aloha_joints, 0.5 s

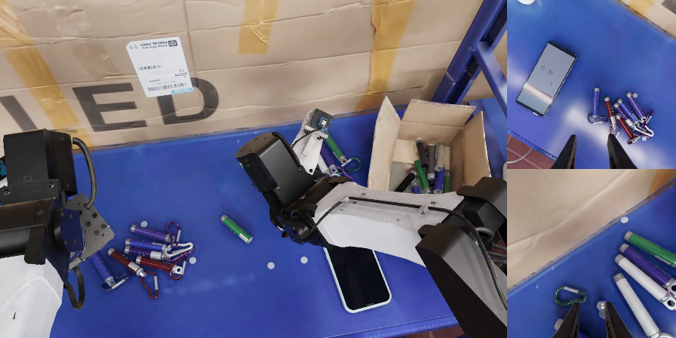R joints 31 112 61 0 34 57, 437 -72 41, 74 -20 -64, -48 -82 -30, 26. L joints -1 80 67 -57 -12 -29, 312 259 156, 35 21 -91, 50 -87 -1, 32. Camera 56 65 748, 47 -9 -88, -20 -98 0
[-0.023, 1.394, 1.172, -0.990, -0.216, -0.507, 0.34, 0.548, 1.950, 1.061, 0.007, 0.592, 0.989, 0.28]

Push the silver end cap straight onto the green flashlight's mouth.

[-0.023, 1.394, 1.172, -0.990, -0.216, -0.507, 0.34, 0.544, 1.985, 1.066, 0.005, 0.598, 0.995, 0.27]
